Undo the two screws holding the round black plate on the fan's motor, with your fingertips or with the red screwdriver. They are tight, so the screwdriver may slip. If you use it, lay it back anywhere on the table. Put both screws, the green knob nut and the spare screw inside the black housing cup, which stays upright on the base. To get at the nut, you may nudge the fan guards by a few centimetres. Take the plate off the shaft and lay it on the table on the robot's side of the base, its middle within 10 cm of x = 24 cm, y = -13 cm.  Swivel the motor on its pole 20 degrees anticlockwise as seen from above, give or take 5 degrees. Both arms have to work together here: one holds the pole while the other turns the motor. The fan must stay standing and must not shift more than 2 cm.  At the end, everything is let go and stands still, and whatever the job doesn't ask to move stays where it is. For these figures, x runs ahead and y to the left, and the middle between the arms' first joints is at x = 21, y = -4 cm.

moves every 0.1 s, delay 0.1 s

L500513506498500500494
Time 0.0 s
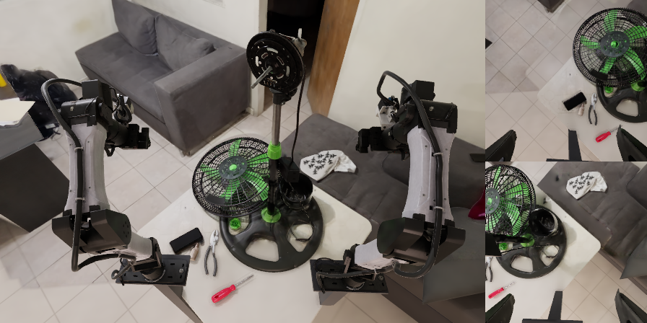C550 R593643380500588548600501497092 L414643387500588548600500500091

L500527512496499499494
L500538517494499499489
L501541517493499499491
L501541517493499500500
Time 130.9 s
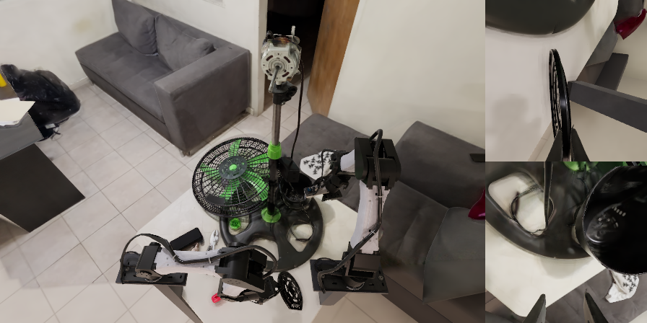C550 R580747400480597514475481595037 L532771317578558523556419515012

R492495460503492495500 L498502501500501501505
R493495469502493495500 L498502499
R489497473502493494507 L497503499
R484499474503492492507 L496504499
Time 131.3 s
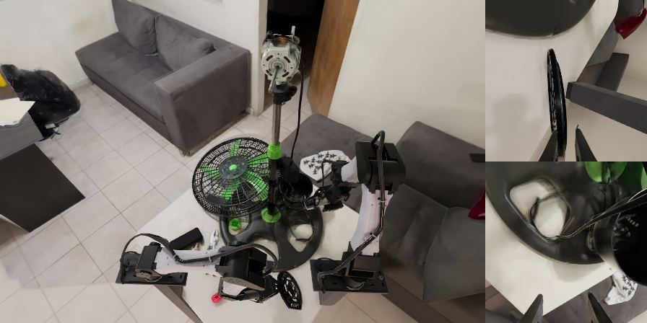C550 R576748389482597513468481593043 L532771317578558522556419515014

R479502467503490491500 L495505499
R485500474502493492500 L496505499
R484501476502493492507 L495506499500500501506
R480501479504492492507 L495507499500500500506
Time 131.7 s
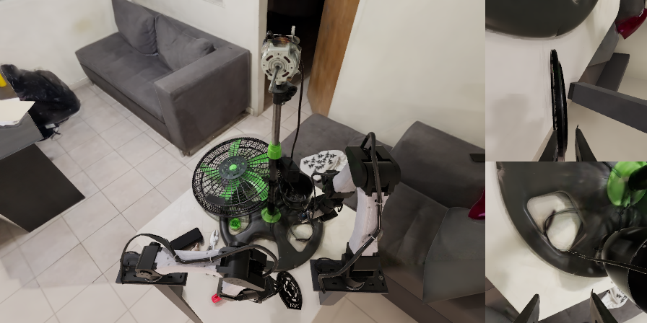C550 R570751381485598512457482589048 L531772317578559522557419515017

R474504475503490491500 L494508498
R481502479502494492500 L495507498
R480503485503494492506 L495508498
R476506487504493492506 L496508498
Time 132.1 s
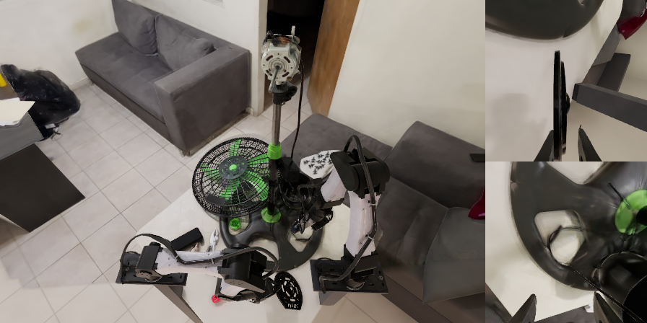C550 R560753375489598513444483581053 L529774317578558522557419515020

R470510484503491492500 L494510498
R481510482500494492500 L494508498
R481511487500495492507 L495508498
R476511496502495492507 L496509498
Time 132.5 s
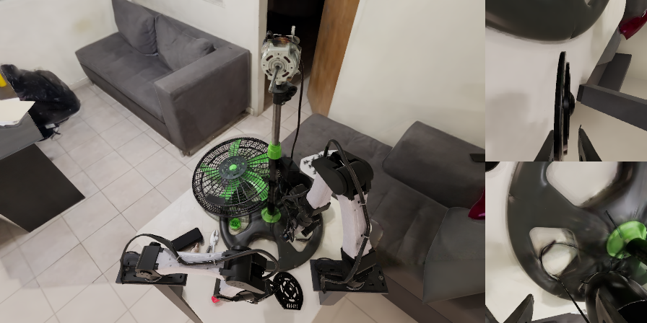C550 R549757370493599513432485571060 L527778317578558522557419515020

R466513502504493493500 L495511498
R473508506505495494500 L494509498
R474508507504496495507 L495509497500500501506
R471509509504496494507 L496509497500500500506
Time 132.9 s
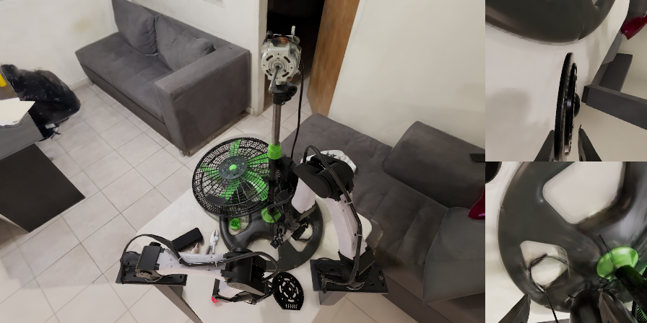C550 R537762371495599515424487564067 L526781318578559522557419515024

R464511511504494494500 L496510497
R473508508504496495500 L495509497
R474508510504496496500 L496509496
R472509511503496495500 L497509496
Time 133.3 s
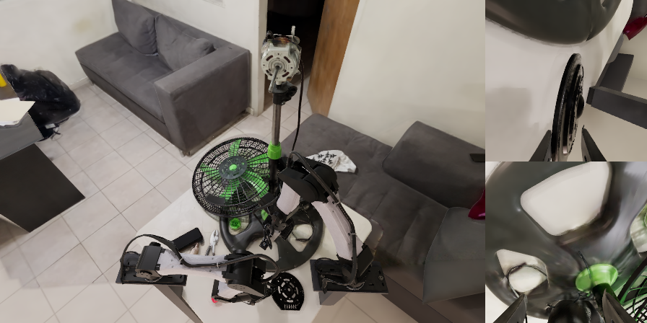C550 R528765373496599516419488558068 L525784318578559522557419515025

R465511513504495495500 L496510496
R471508511504496496500 L496508496
R472508512504496496500 L496507496
R471509513504496495500 L498506496
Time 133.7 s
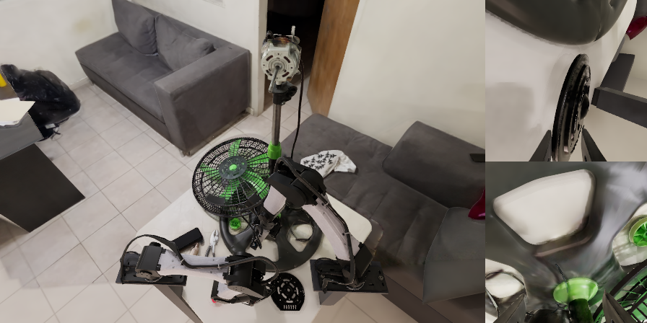C550 R515770376499599516415490551068 L524787318578559522557419514025

R465511516504495495500 L498507496
R472507513504495496500 L498506497
R472507515505495496500 L498505497
R471509516505494495500 L498504497
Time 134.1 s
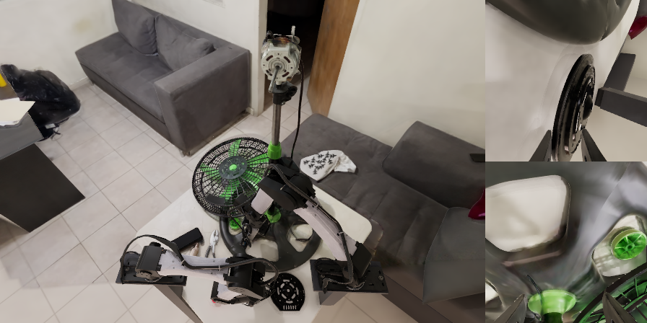C550 R505775381500598518412492546068 L524789317578559522557419514025

R467511518505492496500 L498505497
R473508514505493496500 L498504497
R478506513505493496500 L498503497
R480505512505494497500 L499502497
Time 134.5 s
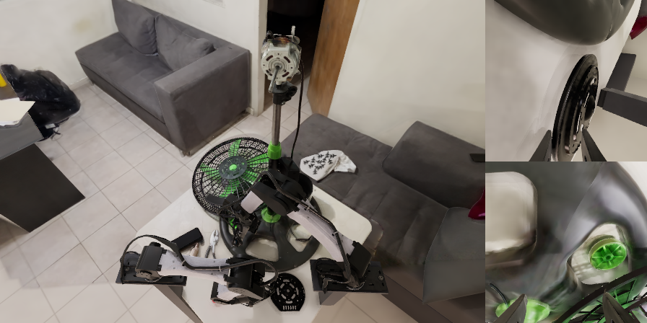C550 R495779385500598520409492540068 L523791317578559522557419514025

R481505511506494497500 L499501496
R485504509505495497500 L499501496
R488503507505495496500 L498501497
R490502506504496497500 L498501497
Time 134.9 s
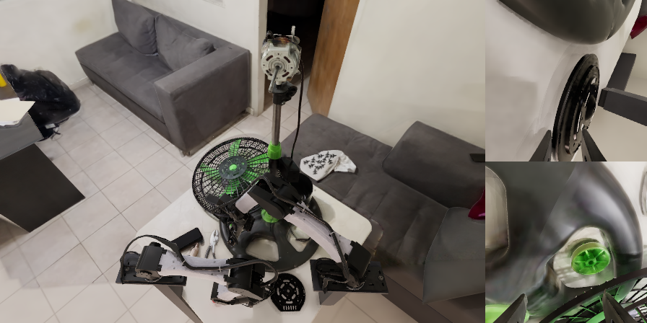C550 R490781388500597522407492536068 L524791317578559522557419514025

R492501505504497497500 L498501498
R493501505504497497500 L499501498
R492501505504497497500
R492501504504497497500
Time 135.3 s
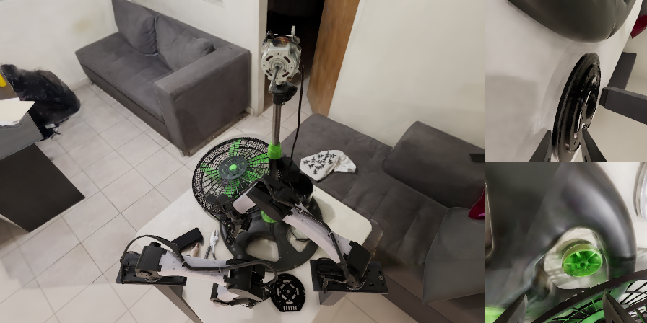C550 R488782390500597524406491534068 L523791317578559521557419514025

R494500503503497497500
R497499502503498497500
R498498501503499497500
R499498501503499497500
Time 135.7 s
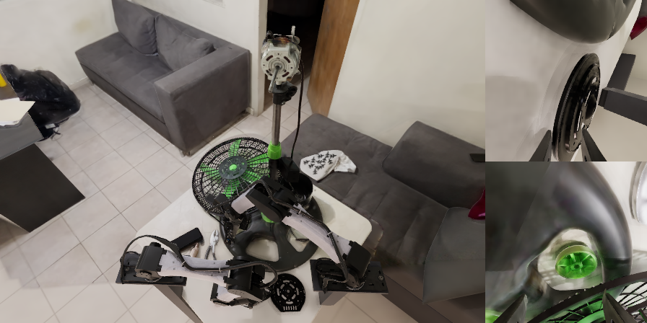C550 R487783390500597524406492532068 L523791317578559522557419515025

R499498501503499498500
R499498500503499498500
R500499500502499498500
hold
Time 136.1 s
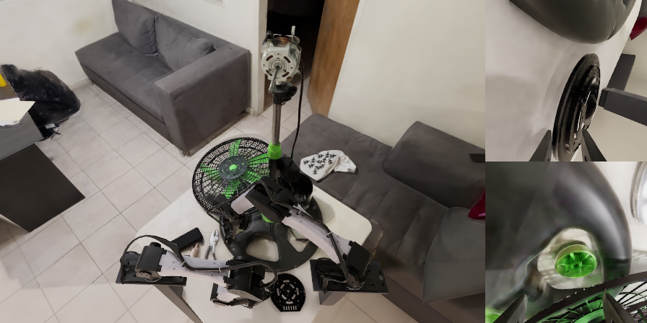C550 R486782390501597526405493531068 L523791317578559522557419515025

hold
hold
hold
hold
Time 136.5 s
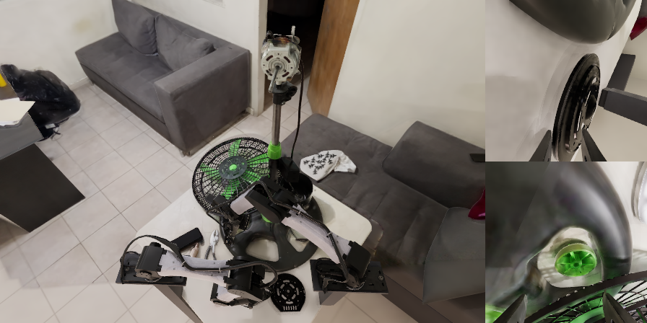C550 R486782390501596527405493531068 L523791317578559522557419515025

R499504504 L497501499499500504500
R498507508 L495501498498500507500
R498513514 L496498497497500508500
R499517518 L500491495496500507500
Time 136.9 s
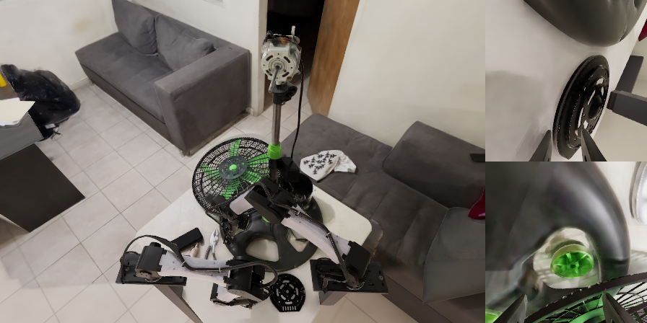C550 R485784392501596527405493530068 L520794317573565523563424515025

R499515521 L501488493495501508500
R501511523 L500488492494501508500
R501505524 L500487491493501508500
R500502527 L500487491493501508500
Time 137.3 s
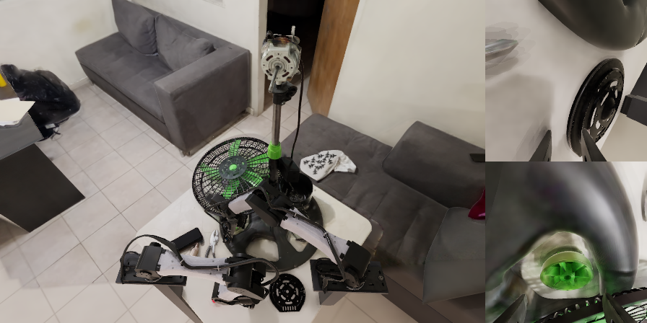C550 R483790395502597524404496527068 L516795317562575522574435518025

R503499531502503502500 L501485491493501507500
R505498535503504502500 L502484492493501506500
R508497531503505501500 L501482492494500505509
R509497525503505501500 L501480493494500503509
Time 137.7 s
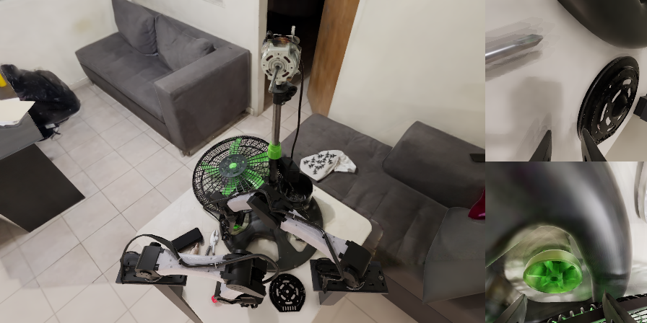C550 R481790399501597524404494526068 L513793315554582519579442519030

R510497520503505500500 L501477493495500500500
R511497518503505500500 L500476493496500499500
R511497518503506500500 L497473493497501499513
R510497518503506500500 L496470492497501498513
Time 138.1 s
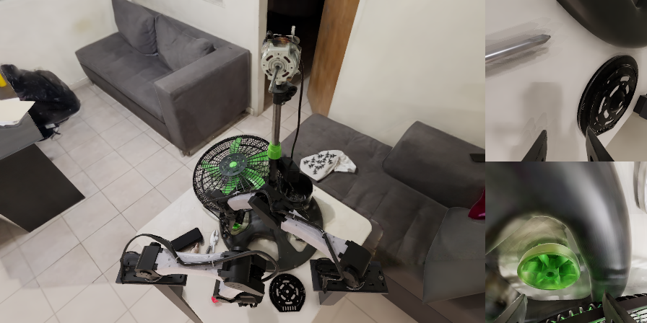C550 R481790400501597524404494526068 L509788314552584518581445521044

R510497514503505500500 L496466492497500497506
R509498507502505500500 L496465492497500497500
R507498498502503500500 L497465492497500497500
R506499490 L499468494498500496500
